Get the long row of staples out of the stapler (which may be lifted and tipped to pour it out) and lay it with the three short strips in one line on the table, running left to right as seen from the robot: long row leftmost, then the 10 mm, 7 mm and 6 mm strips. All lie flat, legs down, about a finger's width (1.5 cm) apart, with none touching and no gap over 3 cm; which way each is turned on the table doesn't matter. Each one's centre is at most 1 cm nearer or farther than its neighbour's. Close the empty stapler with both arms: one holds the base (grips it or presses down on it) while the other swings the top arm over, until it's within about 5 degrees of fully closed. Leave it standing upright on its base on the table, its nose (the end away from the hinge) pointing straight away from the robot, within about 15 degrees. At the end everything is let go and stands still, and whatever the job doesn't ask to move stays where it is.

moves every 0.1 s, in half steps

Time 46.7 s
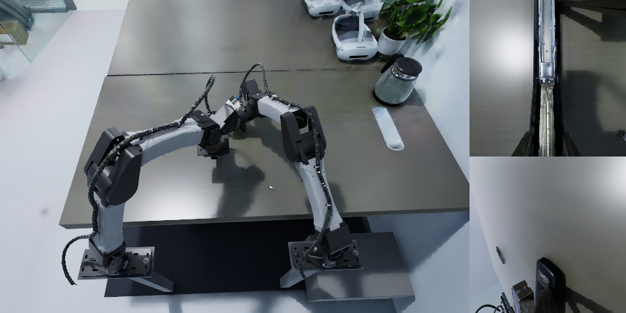C558 R485703408420560497560580503000 L484692375500594533600498506026

R508514500498504496500 L493498488454500504500
R508514500498504496500 L496500492464500506500
R508514502496504496500 L494498498474498505500
R508512502496504496500 L496494502480498505500
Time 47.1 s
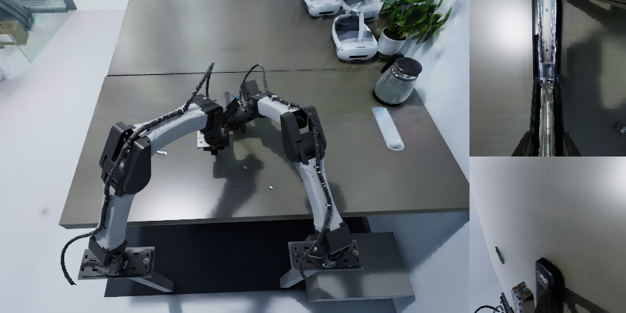C558 R485703408420560497560580503000 L484692376500598518600499506026

R508512502496504496500 L496494506484498505500
R508512502496504494500 L498494508486500503500
R508512502496504496500 L502494510488500503500
R508512502496504496500 L503496512490500500500
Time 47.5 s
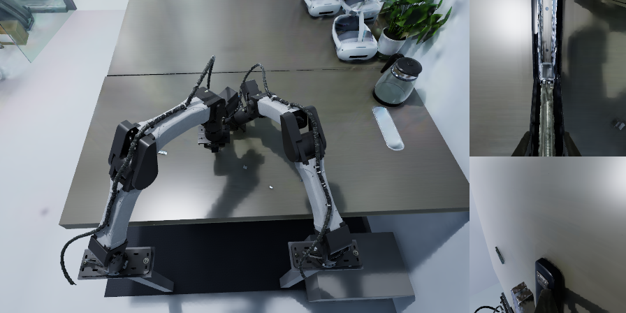C558 R485703408420560497560580503000 L485691377498600509600501506026

R508512502498504496500 L502496510494500502500
R508512502496504496500 L502498508
R508512502496504496500 L502498508
R508512502496504496500 L502498508
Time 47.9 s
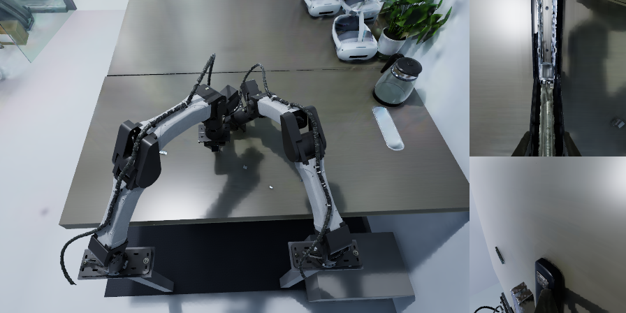C558 R485703408420560497560580503000 L485690377498600507600502506026

R508512502496504496500 L502498508
R508512502496504496500 L502500508
R508512502496504496500 L502500508
R508512502496504496500 L500500508
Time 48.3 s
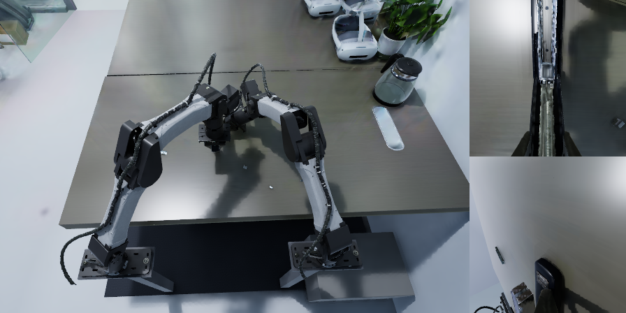C558 R485703408420560497560580503000 L485690377497600506600502506026

R508512502496504496500 L502500506
R508512502496504496500 L502500506
R508512500496504496500 L502500506
R508512502496504494500 L502500506
R508512502496504496500 L502500506
R508512502496504496500 L502500506
R508512500496504496500 L502500506
R508512502496504496500 L502500504
R508512502496504496500 L502500504
R508512502496504496500 L498500502502500500540
R508512502496504494500 L494500500500498500540
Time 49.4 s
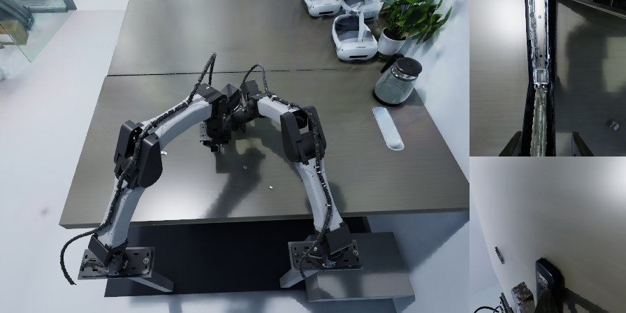C558 R485703408420560497560580503000 L487690380500599510600499505053

R508512502496502496500 L488502493496498504540
R508512502496502496500 L477504477488496509521
R508510502496502496500 L477504481486496511514
R508510502496502496500 L477506487485496513500
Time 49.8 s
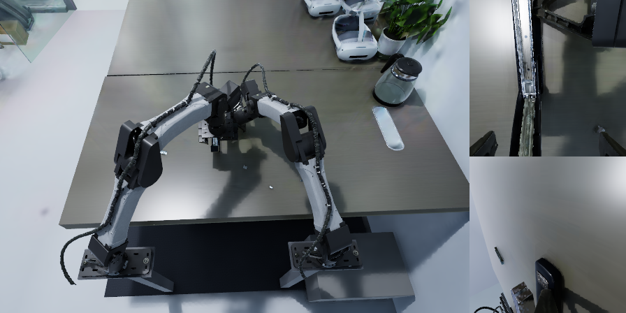C558 R485703408421561497561579503000 L489688383504599515600495504086

R508510500 L473496487499496514500
R506510500 L461492478509496516500
R504510498 L452494460519494519500
R504510498 L458472460533494515500
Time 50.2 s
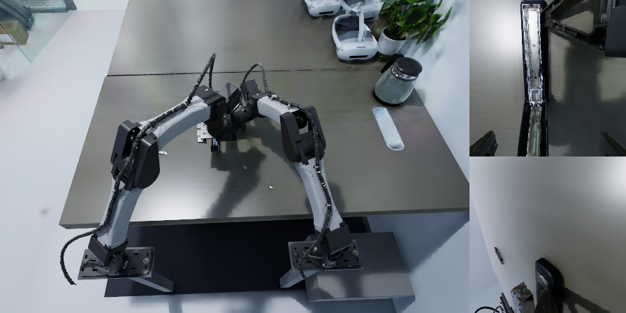C558 R485703408421561496561579503000 L486689383500598522600499504086

R504510498 L476460467547494510500
R504510498 L487466473550494508500
R504510498 L485484479550492508500
R504510498 L481498481548490508500
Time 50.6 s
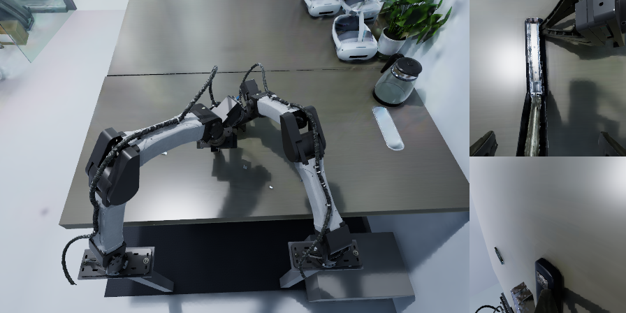C558 R485703408421561496561579503000 L487685379501589546600499501086

R504510498 L477504481550488508500
R504510498 L481502481552488506500
R504510498 L483502479554488504500
R504510498 L483502479554488504500
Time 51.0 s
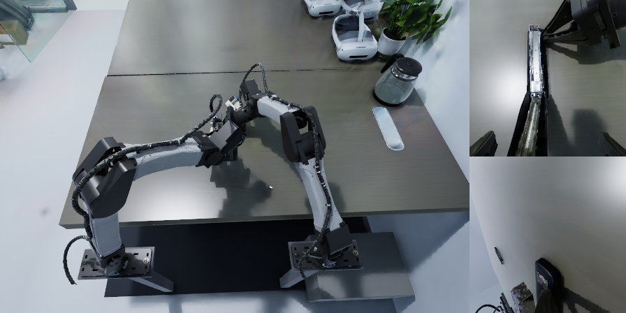C558 R485703408421561496561579503000 L488688375499575566600501501086

R504510498 L481506481554488504500
R504510498 L479506483550488502500
R502510496 L477498487538488502500
R502510496 L476494491530490501500
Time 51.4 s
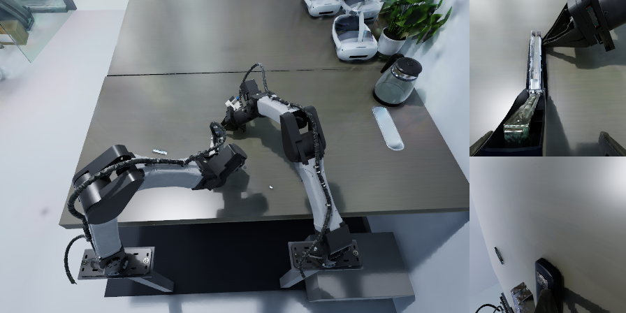C558 R485703408421561496561579503000 L488691373498559581600499502086

R504510498 L476496491522490503500
R504510498 L469510483516492505500
R504510498 L469518477510494510500
R504510498 L469524475508494510500
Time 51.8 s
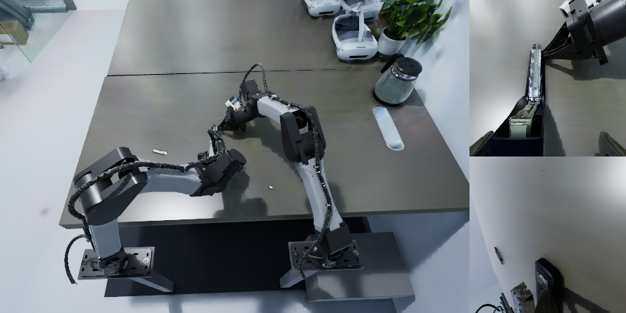C558 R485703408421561496561579503000 L488690373499550586600496504086

R504510498 L469526475507494512500
R504510498 L467528476505494512500
R504510498 L467530477501496514500
R504510498 L467530479499496514500
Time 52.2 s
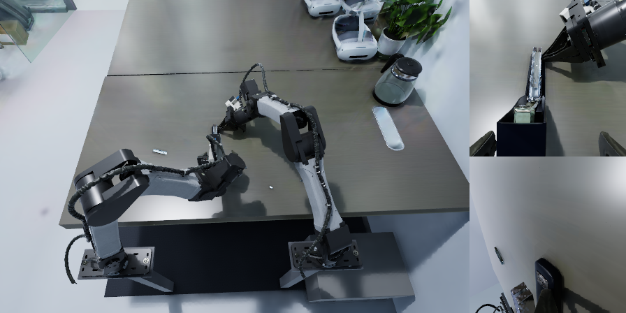C558 R485703408421561496561579503000 L488690372499546589600494504086

R504510498 L469530481497496516500
R504510496 L469530481495496516500
R504510496 L467534479493496516500
R502510498 L467534479493496516500
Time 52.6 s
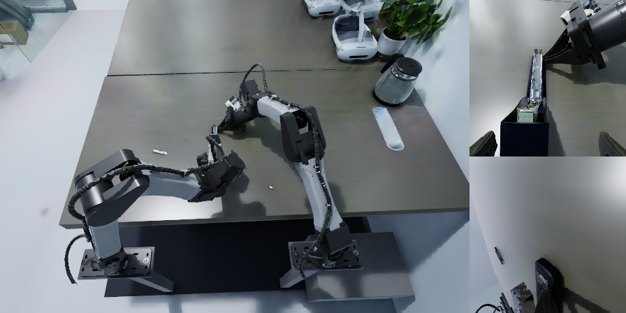C558 R485703408421561496561579503000 L487690372498545589600495505086

R504510498 L471532481493498514500
R504510498 L479524487495498512500
R504510498 L488514493496498506500
R504510498 L494506496
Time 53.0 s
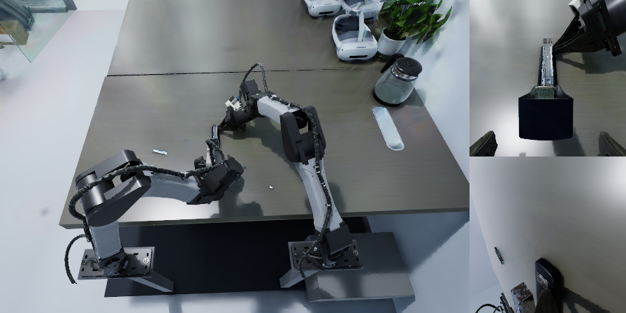C558 R485703408421561496561579503000 L485693370495547588600501506086

R504510498 L498502498
R504510498
R502510496
R504510498
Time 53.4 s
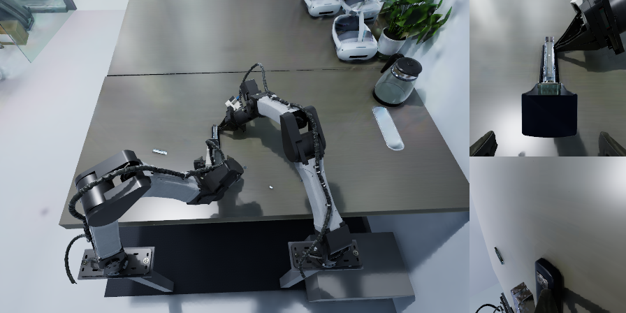C558 R485703408421561496561579503000 L484694370494547588600501506086

R504510498
R504510498 L502498502500500500460
R504510498 L500498502500500500460
R504510498 L500498502500500500460
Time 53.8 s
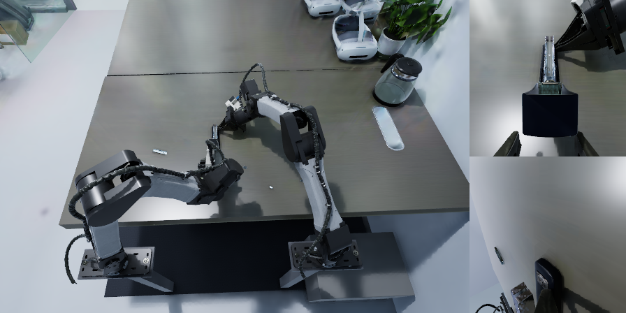C558 R485703408421561496561579503000 L484694370494547588600501506043

R504510498 L502498502500500500460
R502510496 L502498502500500500462
R504510496 L502498502500500500483
R504510498 L502490510
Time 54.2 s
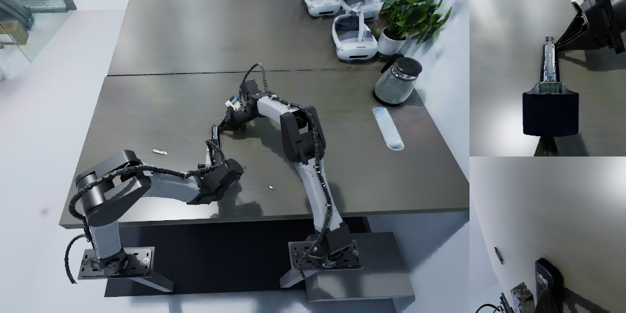C558 R485703408421561496561579503000 L484694370494548588600501506000

R504510498 L501484518
R504510498 L499474530
R504510498 L500464538
R504510498 L496456554
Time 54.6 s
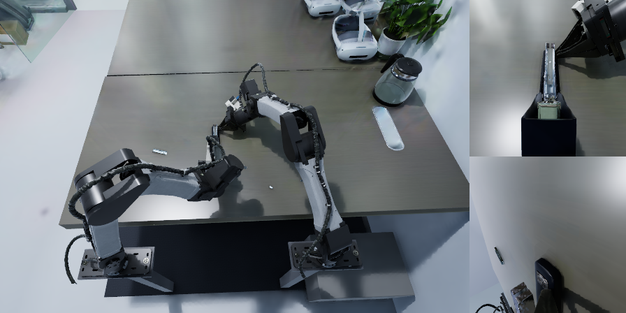C558 R485703408421561496561579503000 L484692373493547588600502507000

R504510498 L499452562498504498500
R502510498 L501454574494504496500
R504510498 L502460582490506496500
R502510498 L502474586488506497500
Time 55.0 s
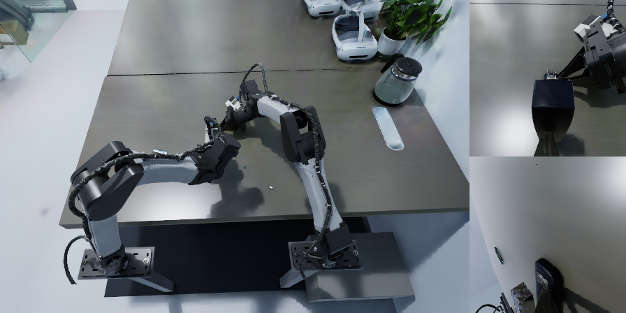C558 R485703408421561496561579502000 L483684384493549587600500509000

R504510498 L502492586484508499500
R504510498 L502516578482508503500
R504510498 L501524568482510503500
R504510498 L502522546486510501500
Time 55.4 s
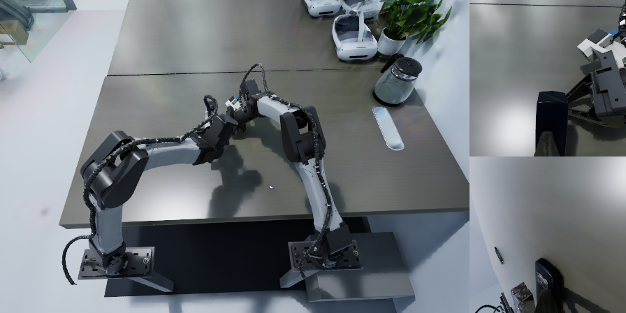C558 R485703408421561496561579502000 L482685397492554584600500509000

R504510498 L504524536488508501500
R504510498 L505524532490508498500
R504510498 L507524532490508498500
R502510496 L503524528492506498500
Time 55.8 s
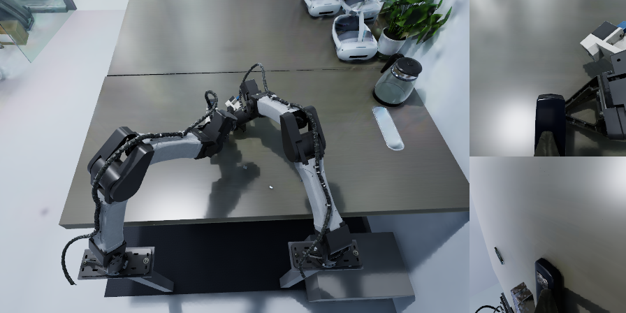C558 R485703408421561496561579502000 L482689401493558581600501508000

R502510496 L503520524494506498500
R504510498 L505516522496506498500
R504510498 L505510520498504496500
R504510498 L505508518
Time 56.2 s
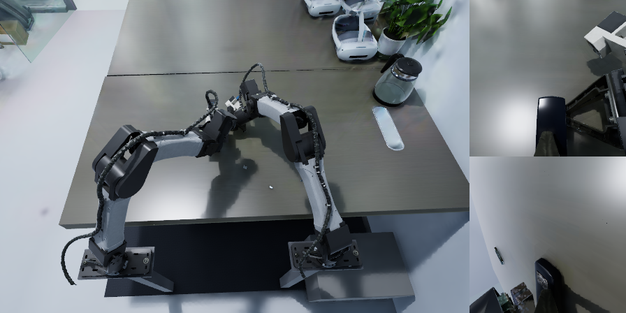C558 R485703408421561496561579502000 L482692402493559580600502507000

R504510498 L503508518
R504510498 L503510520
R504510498 L505508520502504496500
R504510498 L505506518500504496500
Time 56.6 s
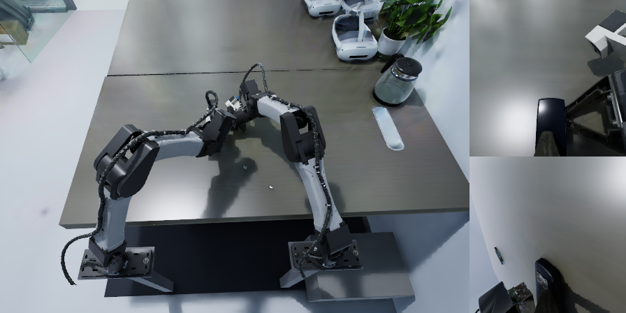C558 R485703408421561496561579502000 L482693403493559580600502507000

R504510498 L503506514
R504510498 L503506512
R504510498 L501506512
R502510498 L501506512
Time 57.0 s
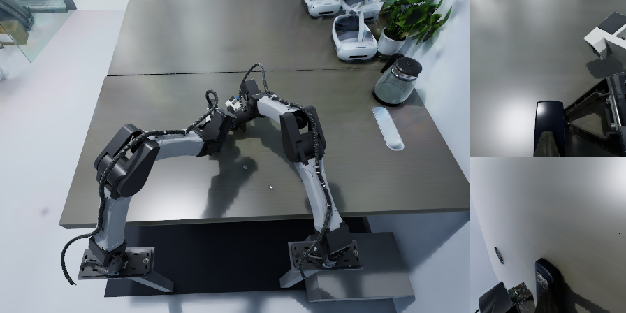C558 R485703408421561496561579502000 L482693404494559580600501507000

R504510496 L500506510
R504510498 L500508506
R504510498 L502508500
R504510498 L500510498
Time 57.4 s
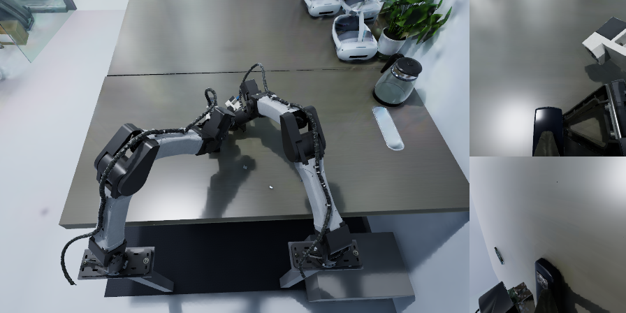C558 R485703408421561496561579502000 L482693405495559581600500506000

R504510498 L500510498
R502510496 L500510496
R502510496 L498508496
R504510498 L498508496
R506510498 L498508496
R504510498 L498508496
R504510498 L498508496
R504500496 L498500498
R504490494500500500500 L496492500500498500500
R516478493 L496492500
R528468495 L496492500
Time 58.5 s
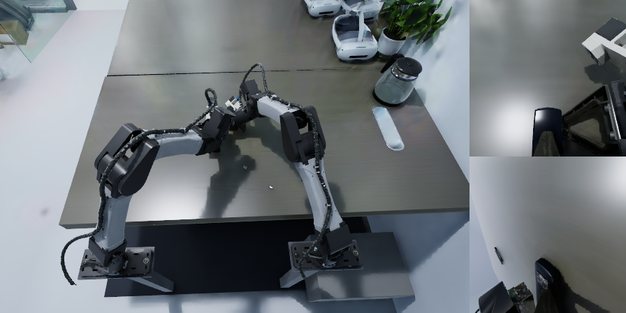C558 R485703408421561496561579503000 L482693405495559581600500506000

R540462496 L498474502502500498500
R552458502 L498456502504500496500
R560448501504504494500 L502442504506500494500
R550424506514504495500 L506428506508498492500
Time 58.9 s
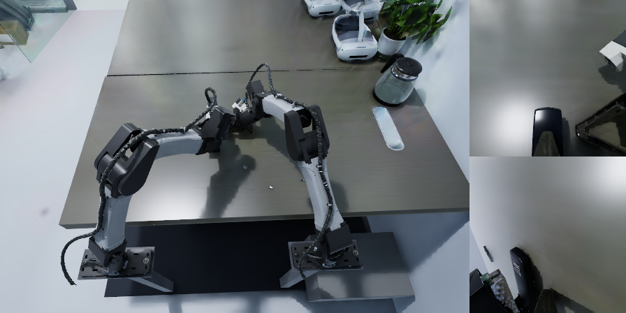C558 R493706407425567496567575498000 L482693406496560580600500505000

R558410495519506485500 L516422503510508494500
R564394489525508481500 L526416501512518493500
R546392496526506491500 L526414501514518491500
R542378498530504493500 L534414494516522491500
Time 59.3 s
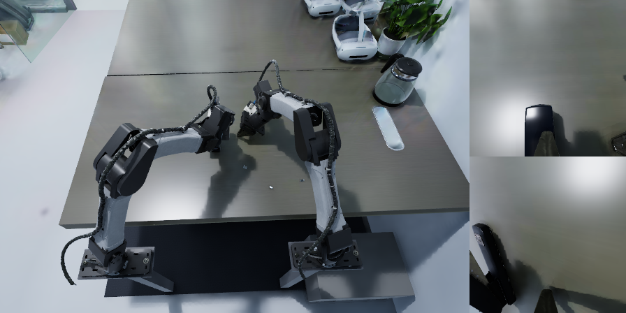C558 R505705402440580498580559494000 L485692405501562578600501499000

R536364500536502498500 L537414488518526489500
R540352494540502496500 L543416484520530489500
R518356505538500506500 L540416492522524489500
R497374520535498514500 L532412501521516487500
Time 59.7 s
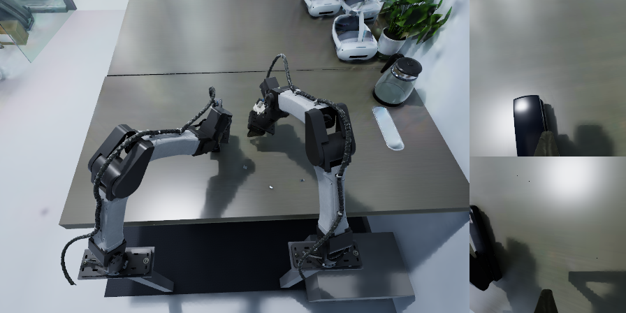C558 R514698397452588505587548495000 L487692402509563577599501487000

R501382514533498513500 L538412498523518487500
R516380497532500507500 L547416488523524487500
R531360487536500502500 L555418479523528487500
R514358503538498508500 L551416484523524485500
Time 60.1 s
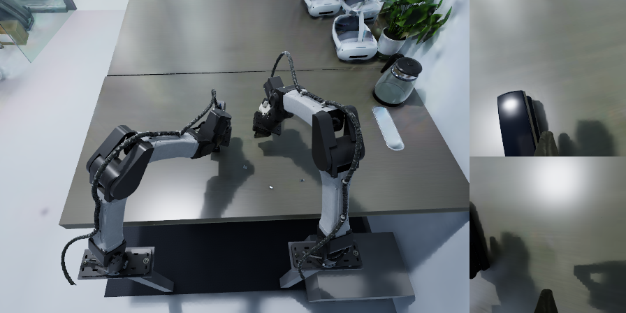C558 R521694393461592509592539495000 L490693400517563576597501477000

R499372514537496514500 L546412492523518485500
R504384504533496511500 L550410490523520483500
R517386487532498507500 L555414483523524483500
R531368479536498502500 L565420473523530485500
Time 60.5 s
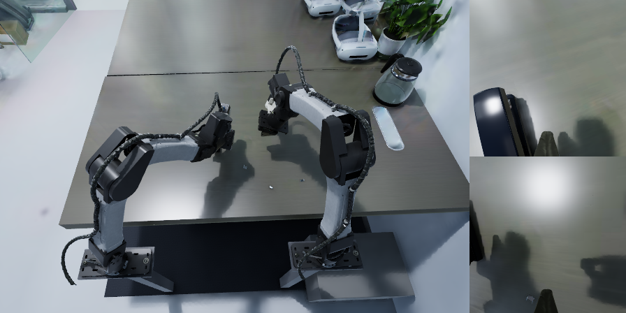C558 R527688390469594514595532497000 L494694397525562574595500468000

R520366491536498506500 L559418477523528485500
R520366495538498506500 L563418477523528483500
R523378487536496502500 L565418475523530483500
R533380476534496500500 L571418471523532481500
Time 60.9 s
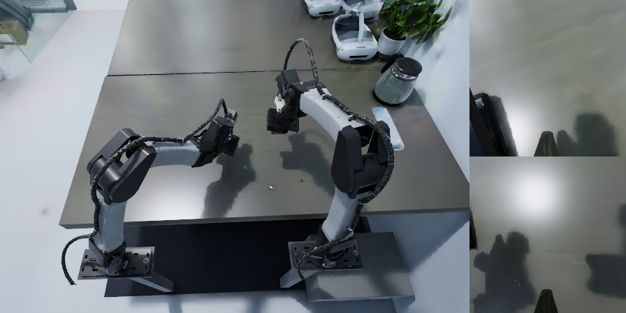C558 R535679386479595521597522498000 L500695392535562570590500456000

R521386483534496504500 L563416475523528483500
R523384485534496506500 L567418475523528481500
R525388481534496504500 L569422473523530481500
R533384472534494500500 L575428467523534481500
